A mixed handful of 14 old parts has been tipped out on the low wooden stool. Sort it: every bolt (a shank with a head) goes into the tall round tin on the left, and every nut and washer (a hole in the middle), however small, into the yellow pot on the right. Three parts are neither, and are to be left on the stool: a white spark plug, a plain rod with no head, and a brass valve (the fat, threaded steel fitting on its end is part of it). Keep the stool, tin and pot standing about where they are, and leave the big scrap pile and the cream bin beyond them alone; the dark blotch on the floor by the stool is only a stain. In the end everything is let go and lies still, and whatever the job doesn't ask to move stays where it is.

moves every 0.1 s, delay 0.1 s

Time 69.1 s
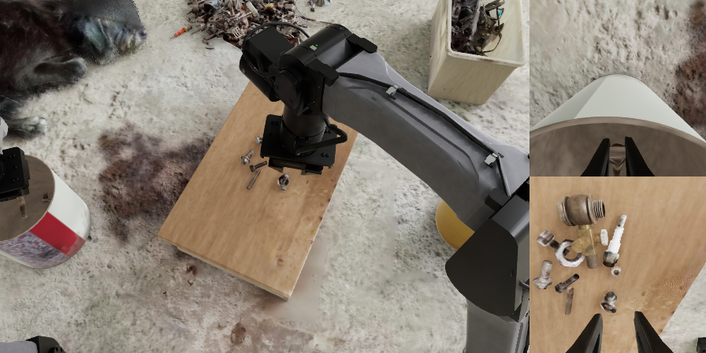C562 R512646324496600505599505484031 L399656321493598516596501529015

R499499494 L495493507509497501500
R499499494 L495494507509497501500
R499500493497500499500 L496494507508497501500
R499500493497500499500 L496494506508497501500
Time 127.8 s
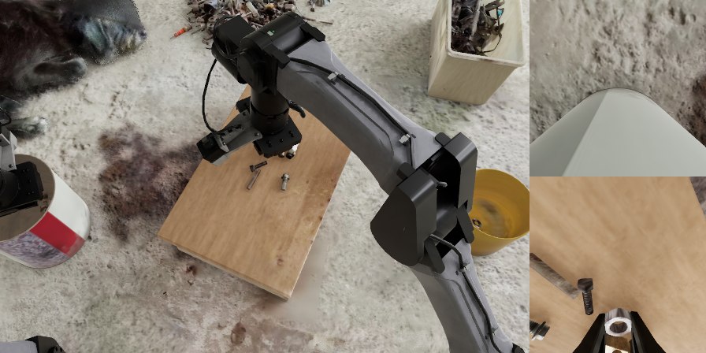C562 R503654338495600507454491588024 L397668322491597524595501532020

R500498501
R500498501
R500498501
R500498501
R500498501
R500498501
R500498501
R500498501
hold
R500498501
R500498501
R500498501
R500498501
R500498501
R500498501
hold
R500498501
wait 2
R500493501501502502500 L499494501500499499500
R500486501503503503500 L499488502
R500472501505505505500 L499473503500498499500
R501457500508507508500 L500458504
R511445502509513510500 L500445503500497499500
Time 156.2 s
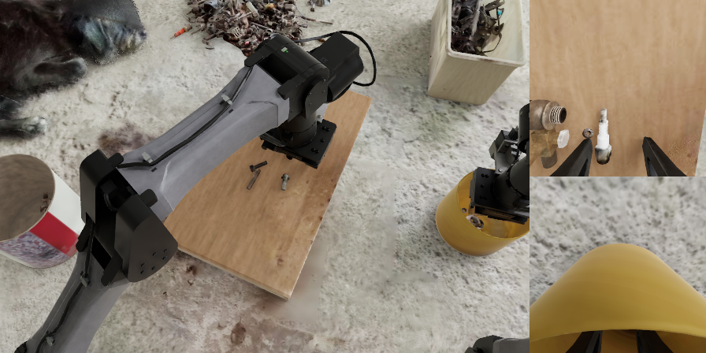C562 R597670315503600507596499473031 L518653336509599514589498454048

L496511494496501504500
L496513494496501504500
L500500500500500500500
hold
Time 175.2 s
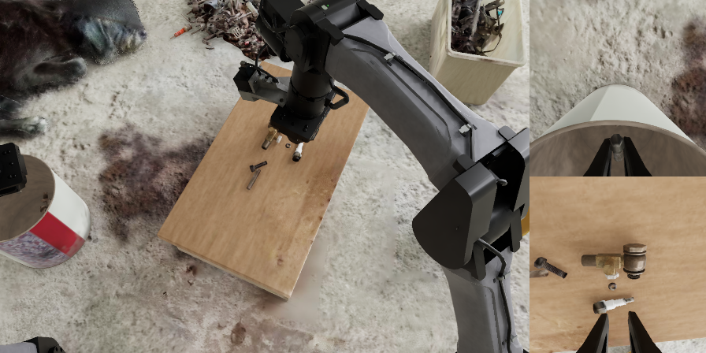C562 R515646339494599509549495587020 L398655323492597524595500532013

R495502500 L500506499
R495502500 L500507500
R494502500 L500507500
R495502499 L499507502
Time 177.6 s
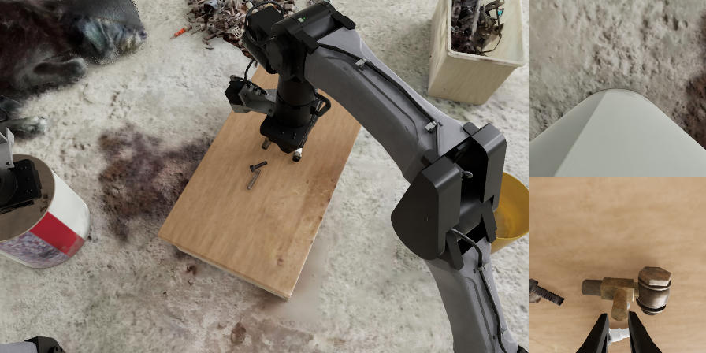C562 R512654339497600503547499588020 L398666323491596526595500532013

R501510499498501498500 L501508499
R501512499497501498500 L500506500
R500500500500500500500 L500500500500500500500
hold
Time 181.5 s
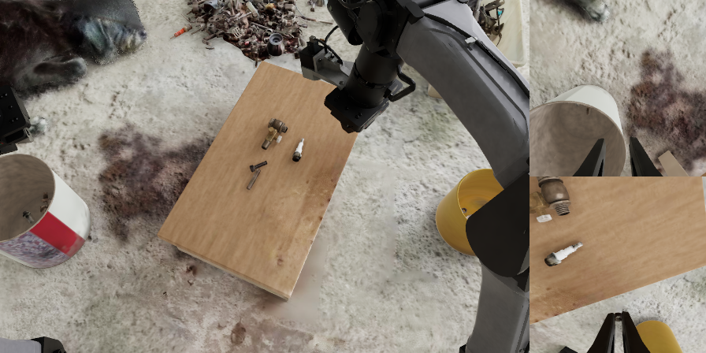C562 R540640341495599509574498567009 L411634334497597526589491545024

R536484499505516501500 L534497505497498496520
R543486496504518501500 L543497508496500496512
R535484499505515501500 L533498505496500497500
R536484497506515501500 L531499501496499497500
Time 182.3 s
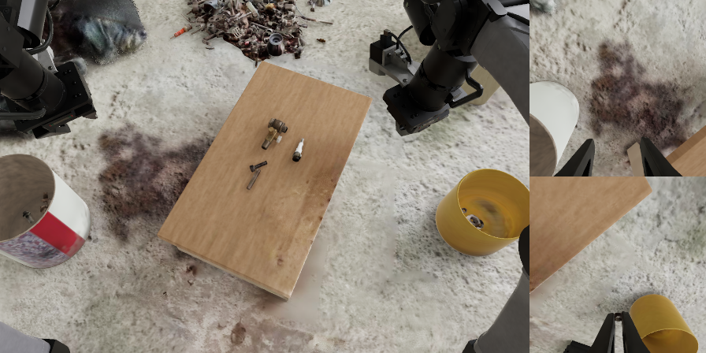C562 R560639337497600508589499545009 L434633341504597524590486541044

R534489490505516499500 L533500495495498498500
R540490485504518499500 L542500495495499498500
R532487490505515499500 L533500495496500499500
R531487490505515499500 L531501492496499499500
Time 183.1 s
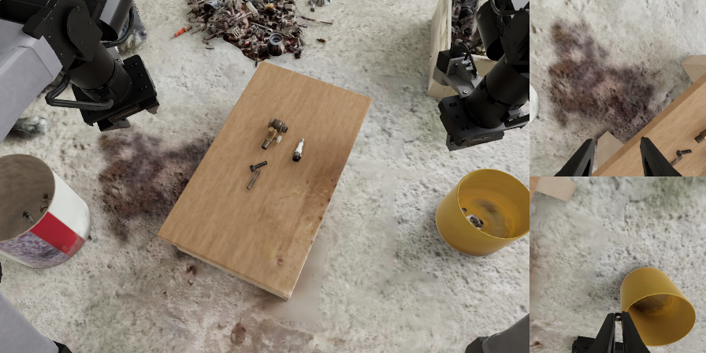C562 R578640329499600506598500519009 L457633342509597521591483537044

R529492484505515498500 L530502486495498500500
R533495478503518498500 L538502486495499500500
R528492484504515498500 L530503486496500500500
R525492484504515497500 L528503484495499501500
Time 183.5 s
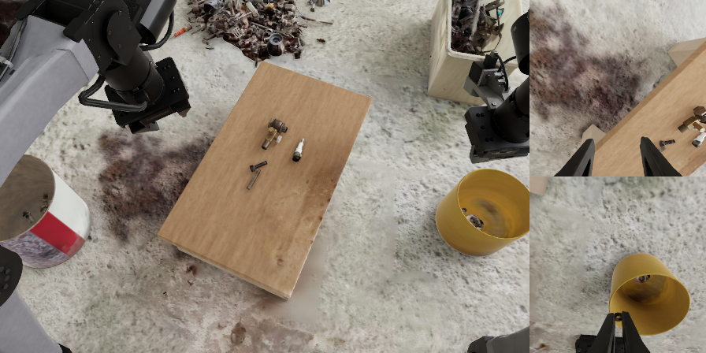C562 R586641324499600506600501506009 L469633340511597519592483535044

R524495481504515497500 L529503483495498501500
R529497474503518497500 L536503482495499501500
R525495481504515497500 L528503482496500501500
R519505489504513497500 L526505480495499502500
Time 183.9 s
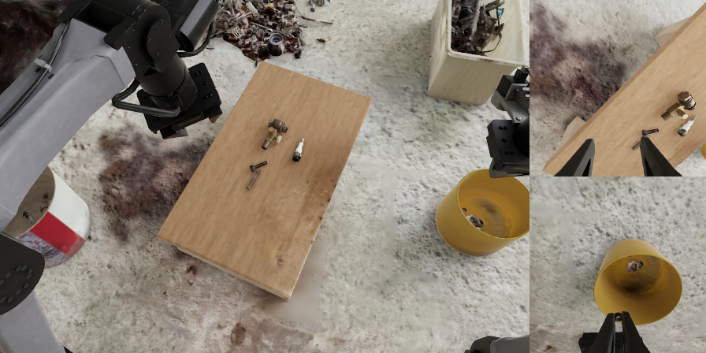C562 R593642318499600504600501492009 L480634337513598517592482534044

R513518494504512497500 L526505480495498502500
R513527494504513497500 L531507479495498502500
R513518498505511496500 L525507480495499503500
R513512504507510496500 L517512485494497504500
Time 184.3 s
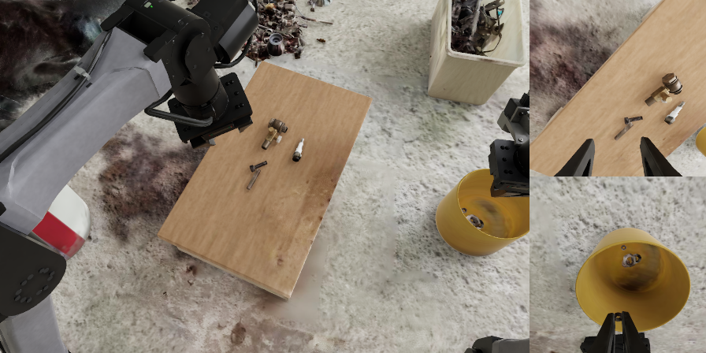C562 R594652314499600501599501484009 L491635333514598515593482533044

R511509507508508495500 L509515491494495505500
R510512504507508496500 L508518493493495506500
R510510503506508496500 L507518492493496506500
R510506504507507496500 L506514491494497506500
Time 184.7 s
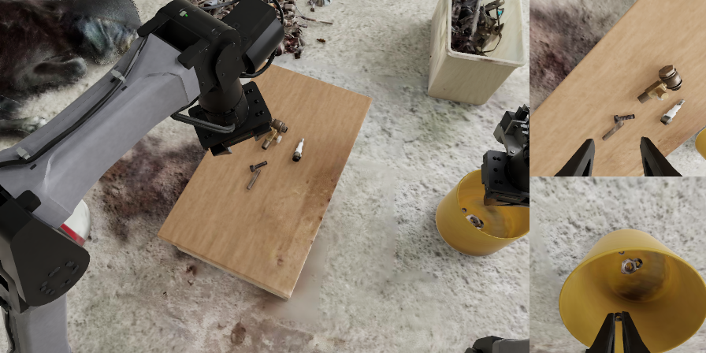C562 R594658314499600502598501480009 L495640334512599511592485537044

R510502505507506496500 L503511490495497506500
R510499504506506496500 L500507490496497505500
R509498504505505496500 L499507491496498505500
R509499503505505496500 L498508492496498505500
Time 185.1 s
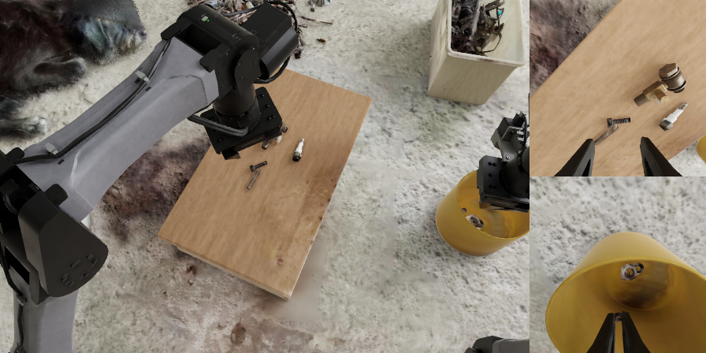C562 R594661315499600504598501478009 L497642333511599509591487539044

R508501501504505496500 L499510492496498505500
R508502501504506496500 L500512491495498506500
R509499502504505496500 L500509491496498505500
R509497502504505496500 L498506491497499505500
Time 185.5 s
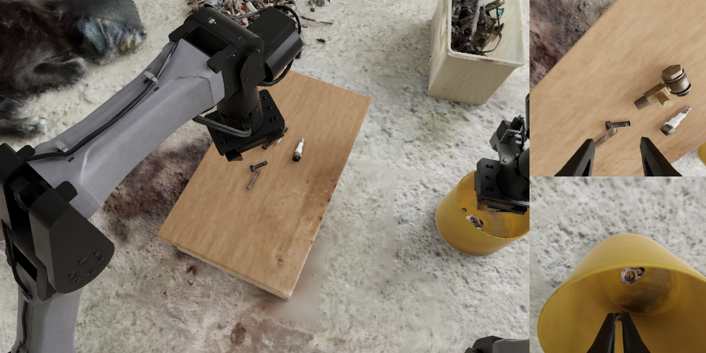C562 R594663315500600505597502477009 L498645333509599507591489540044

R509495502504504496500 L496503491497499505500
R508495501503504496500 L496502491497499504500
R508494501503504496500 L496502491497499504500
R508494500503504496500 L495503491497499505500
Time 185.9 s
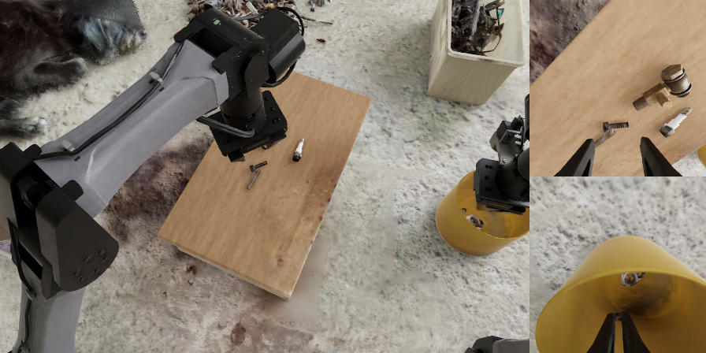C562 R594663315500600505597502476009 L498645333509599507591489540044

R508494500503503496500 L495503491497499505500
R508494500503503496500 L495503491497500504500
R508494500503503496500 L496503492497500504500
R508494500503503496500 L496503491497500504500
R508494500503503496500 L496503492497500504500
R508494500503503496500 L496503491497500504500
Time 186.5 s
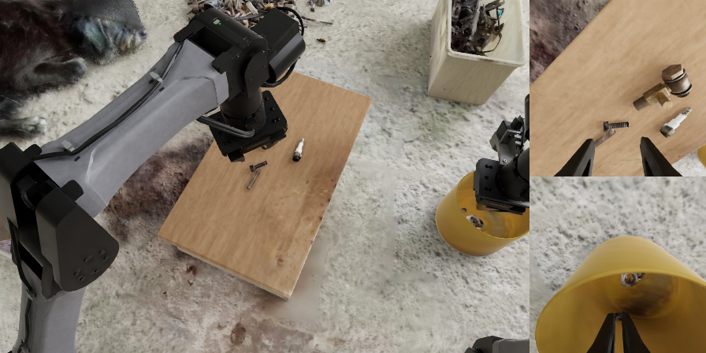C562 R594663315500600506597501476009 L498645333509599507591489541044

R508494501503503497500 L496503491497500504500
R506495501502503498500 L496503492497500504500
R504497500 L496503491497500504500
R502498500 L496503491497500504500
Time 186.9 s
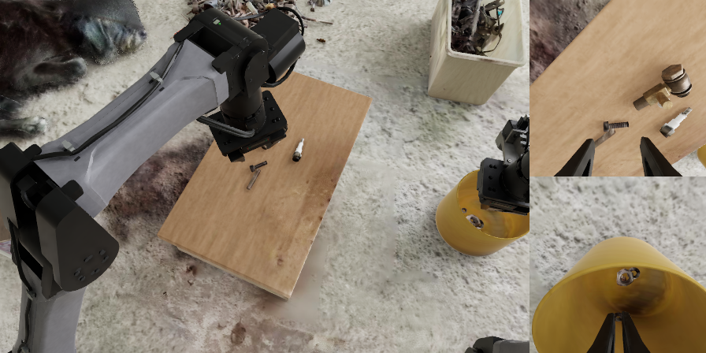C562 R596662315502600507597500474009 L498645333509599507591489541044

R502498500 L496503491497500504500
R502498500 L495503492497500504500
R502498501 L496503492497500504500
R502498501 L496503492498500504500
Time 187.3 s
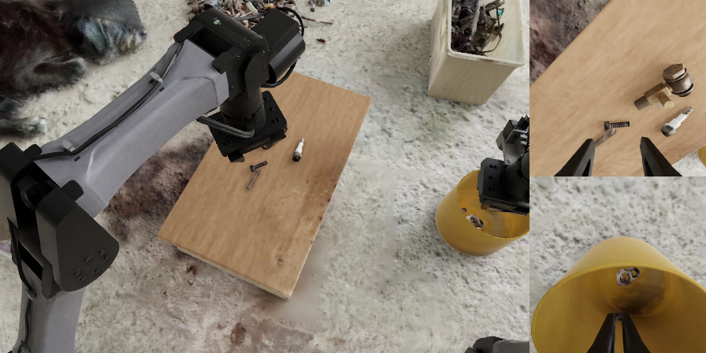C562 R596662315502600507596500473009 L498645333509599507591490541044

R502498501 L497503493498500504500
R501498501 L497503494498500504500
R501498501 L496503494498499504500
R501498501 L496503495498499503500
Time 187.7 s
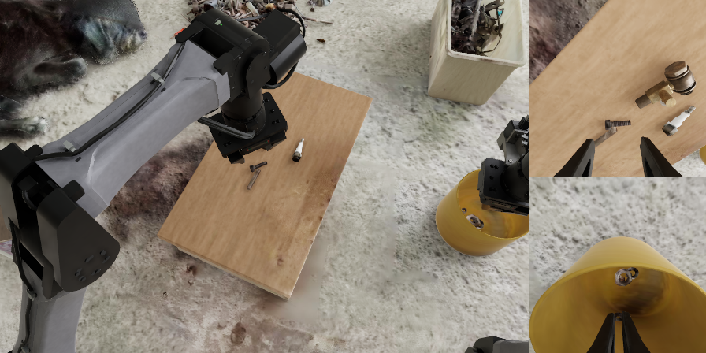C562 R596662315502600507596500473009 L498645333508599506591490541044

R501498501 L496502495499499503500
R501498501 L496502495499500503500
R501501502 L498503493498499503500
R501504502 L501505492498499503500
R500506501 L502505492498499503500
R500509500 L501507492498499504500
R500511499 L500509494498499504500
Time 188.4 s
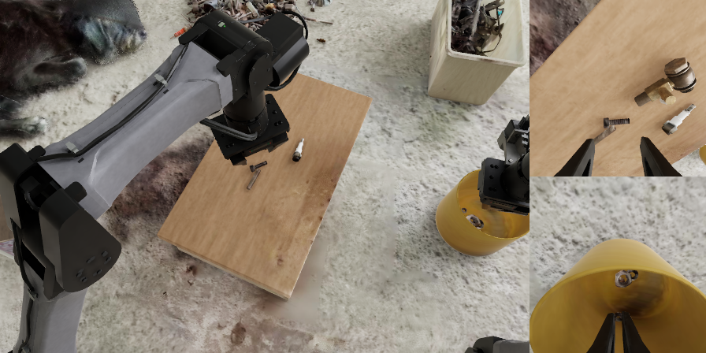C562 R596663315503600508596500473009 L499646332508600506591490541044

R500510500 L498508496498499504500
R500511500 L497509496498499504500
R500512500 L497510496498500504500
R500512500 L497509496498500504500
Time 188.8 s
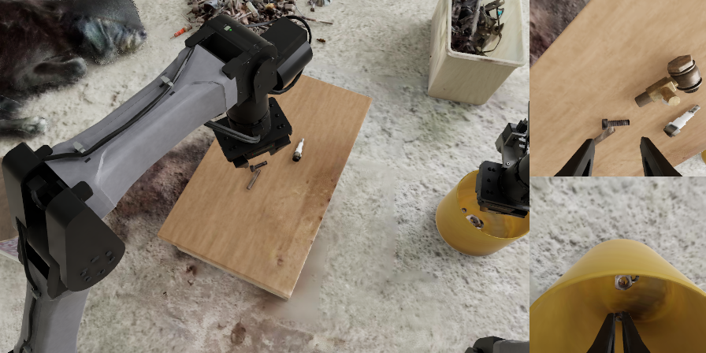C562 R596665315503600508596500473009 L500647331507600505591491541044

R500512500 L497511496497500505500
R500513500 L497512496497500505500
R500513500 L497511496497500505500
R500515499 L497508496498500504500
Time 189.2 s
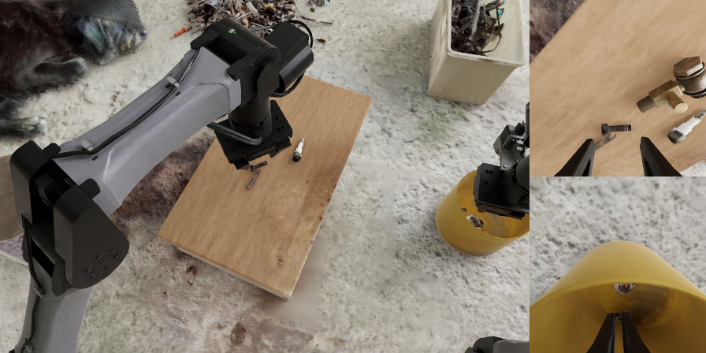C562 R596667315503600509596500473009 L500650331506600503591494541044

R500516499 L497507496498500504500
R499516499 L497507496498500504500
R499517499 L497508496498500504500
R500518499497499501500 L497509496498500504500
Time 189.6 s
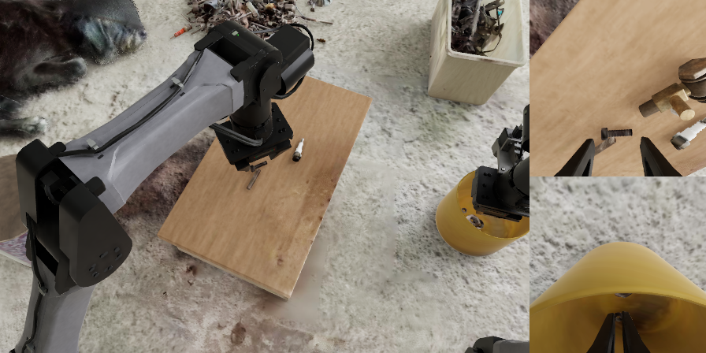C562 R596668315503599510596500473009 L500651331505600502591495541044

R499518498497499501500 L497508496498500504500
R499518498497499501500 L497509496498500504500
R499518499497499501500 L497510496497500505500
R499517499497499501500 L497509496498500505500
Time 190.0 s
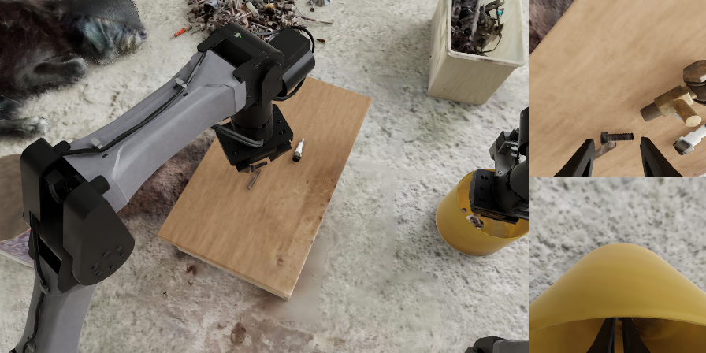C562 R596671315503599510596500473009 L500652331504600501591496541044

R499515499497499501500 L497509496498500505500
R499512498497499501500 L496508495498500504500
R499510498497499501500 L496509495498500505500
R499511497496499501500 L496511495497500505500
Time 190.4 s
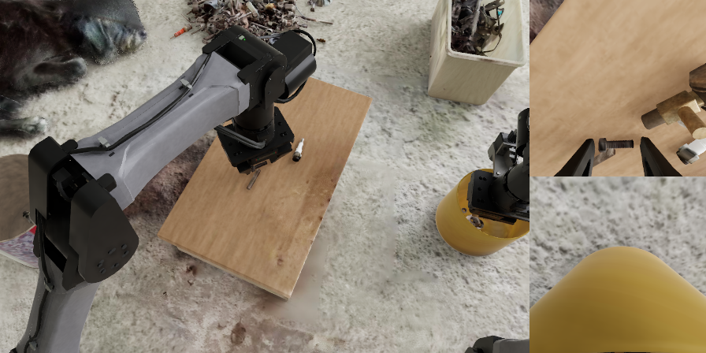C562 R596672316503599511596500472009 L500654332503600500591497541044

R499511497496499501500 L496513495497500505500
R500500500500500500500 L500500500500500500500
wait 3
R500503499499500500500 L500500500500500500495
R499506499498499501500 L500501500500500500495
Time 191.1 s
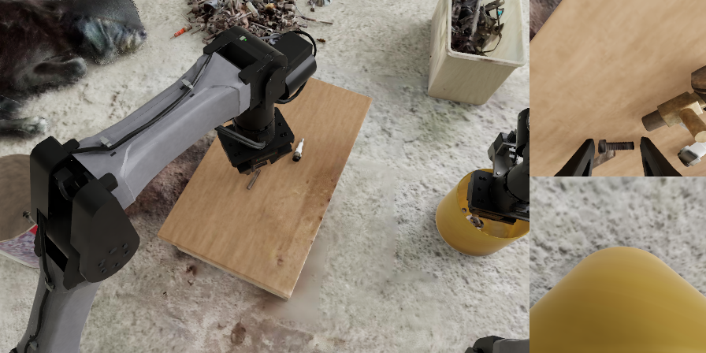C562 R596672316503599511596500472009 L500654332503600500591497541043

R499509498496499501500 L500500500500500500493
R499510498496499501500 L500500500500500500493
R499510498496499501514 L500500500500500500493
R499510498496499501511 L500500500500500500493
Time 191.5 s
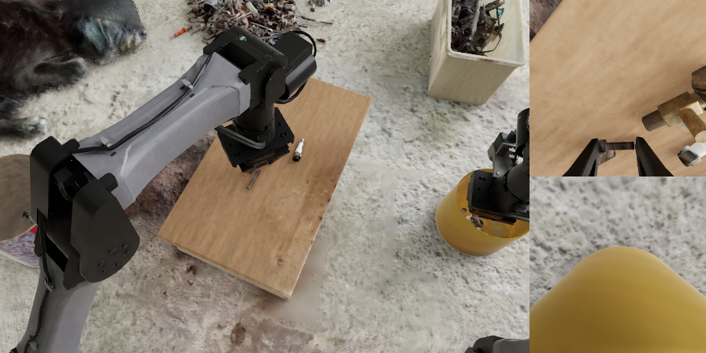C562 R596672316503599510596500472013 L500654332503600500591497541033

R499509498497499501506 L500501500500500500493
R499509498497499501500 L500500500500500500493
R499509498497499501500 L500500500500500500495
R499509498497499501500 L500500500500500500495
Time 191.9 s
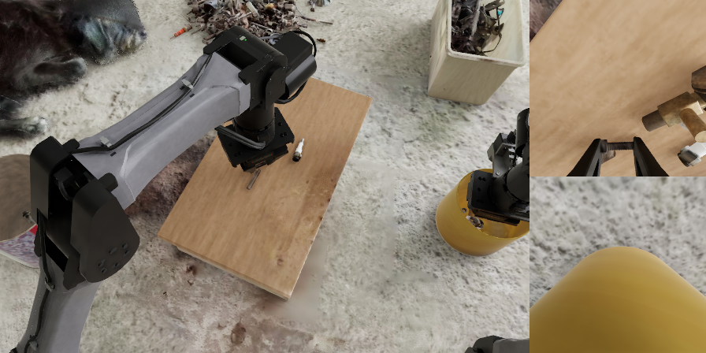C562 R596672316503599510596500472020 L500654332503600500591497541030

R499509498497499501500 L500500500500500500506
R499509498496499501500
R499508498497499501500
R499505499
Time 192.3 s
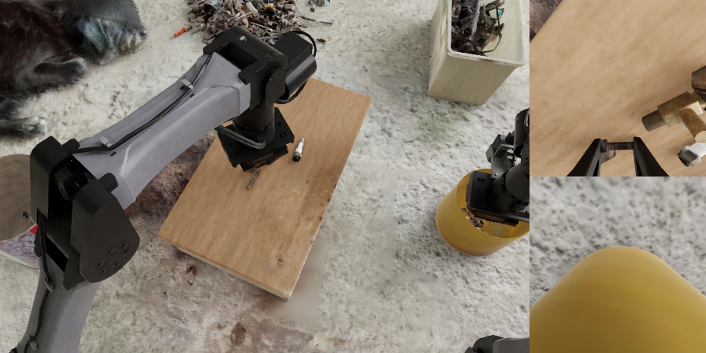C562 R596674315503600509596500472020 L500654332503600500591497541030

R499502499
R499502499
R499502499
R499502499
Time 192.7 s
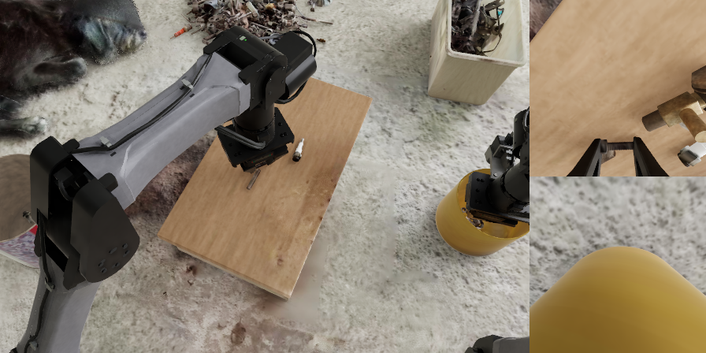C562 R596674315503600508596500472020 L500654332503600500591497541030

R499502499
R499502499
R499502499
R499502499
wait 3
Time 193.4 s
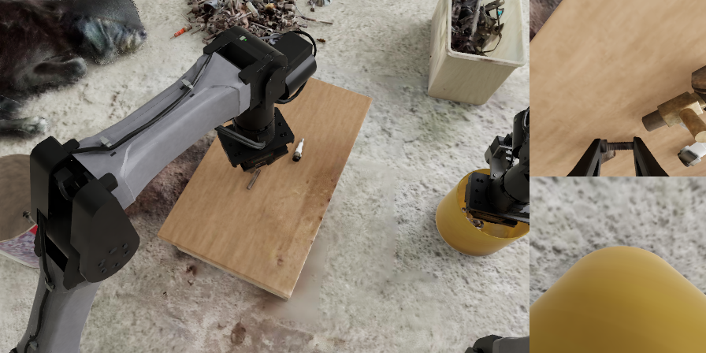C562 R596675315503600507596499473020 L500654332503600500591497541030

hold
L500495500501501499500
L500488500502502498500
L500474499505504496500
L499460499508507493500
L488446504511507491500
L476434509514508490500
L465445513512505492500
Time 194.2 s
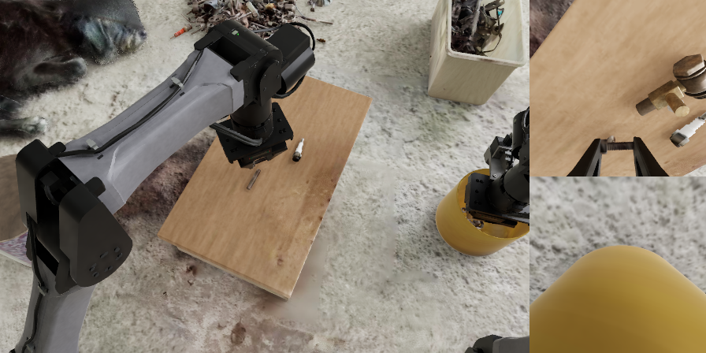C562 R596675315503600507596499473020 L499647332507600505593492536030

L455466517508502496500
L453486517504500500500
L455495515503500501500
L457492513504501500500
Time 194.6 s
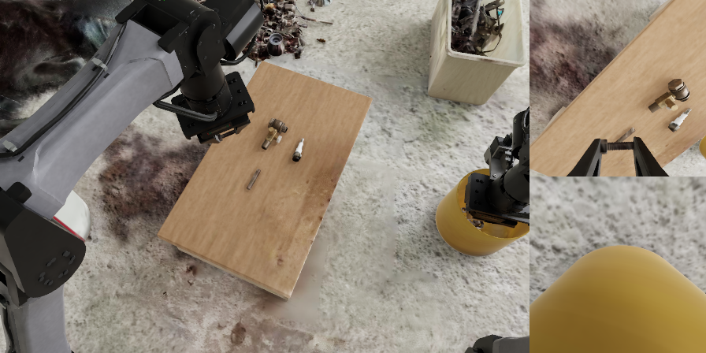C562 R596675315503600507596499473020 L484638337509599510592488537030

L458485512506501499500
L457481512507501499500
L456482510507501499500
L456486508506500500500
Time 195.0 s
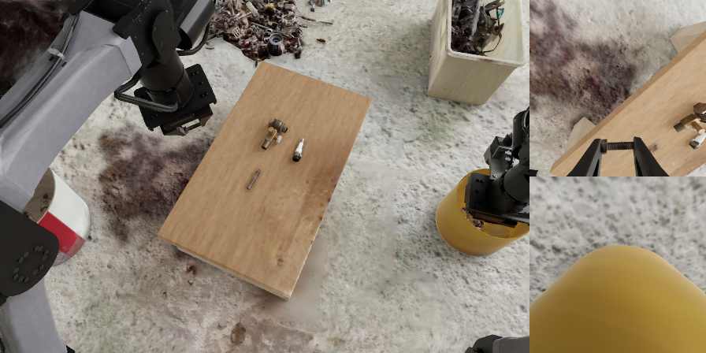C562 R596675315503600507596499473020 L470637341508599512591488539030

L455488506506500500500
L455488504506500500500
L455488503507501500500
L455487501507501500500
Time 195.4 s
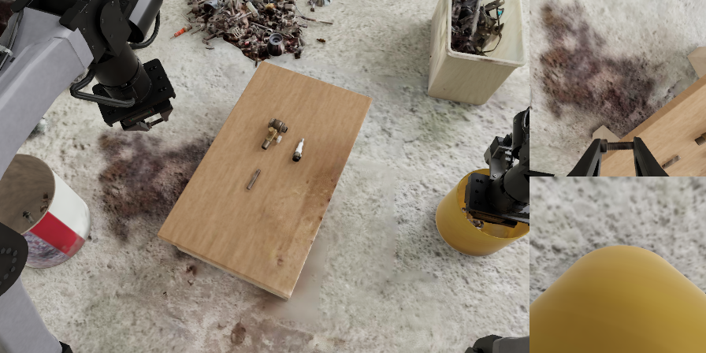C562 R596675315503600507596499473020 L457636342506599513590489542030

L456488499507501501500
L457489498507500501500
L457490495507500501500
L456491493507500502500
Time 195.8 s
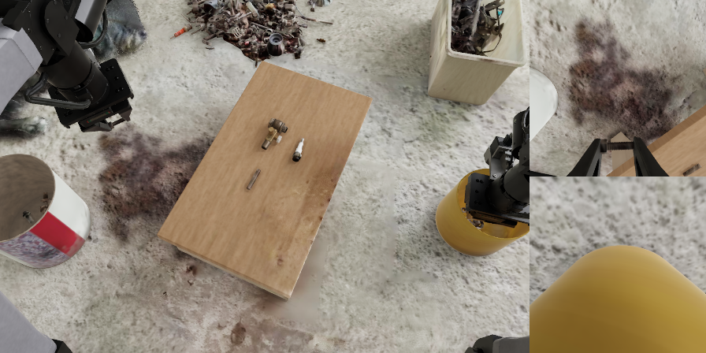C562 R596675315503600507596499473020 L442635341504599516589489544030

L456491492507500502500
L457491491507500502500
L457492489506501503500
L458493488506501503500
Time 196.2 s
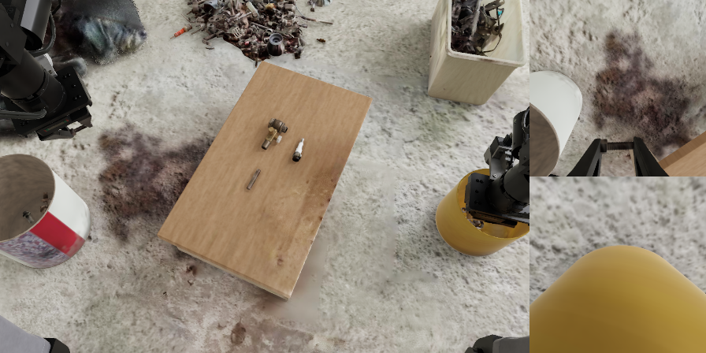C562 R596675315503600507596499473020 L425635337501598518587490548030

L459494485506501503500
L460495482506500504500
L461495481506500504500
L462496480506500504500
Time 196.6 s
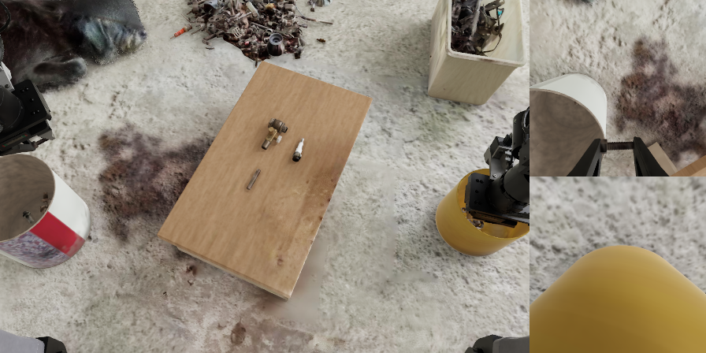C562 R596675315503600507596499473020 L414635332499598518586492550030

L462498479506501505500
L463500477506501505500
L474512483505506506500
L483524491505512506500
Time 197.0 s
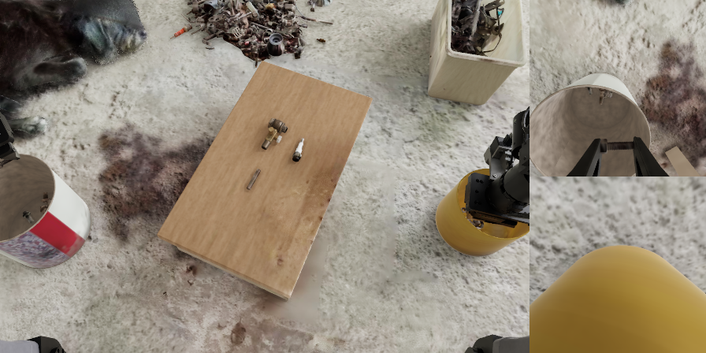C562 R596675315503600507596499473020 L400638322495598519585494553030

L490532497505515506500
L492535503505515506500
L493532507507514506500
L494528510508513506500
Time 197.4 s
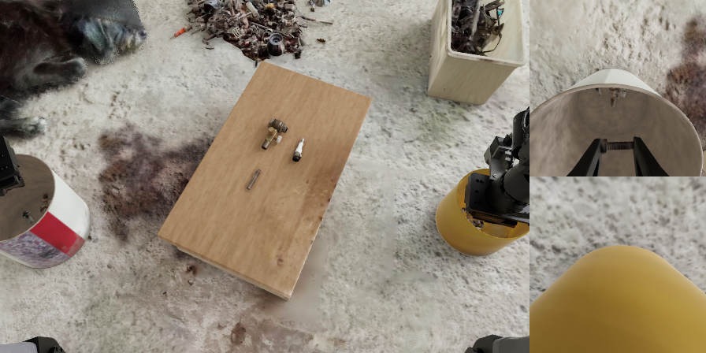C562 R596675315503600507596499473020 L400652319495599516591498541030

L495520510508510506500
L495516510508507505500
L495513510508504504500
L496513508506503503500
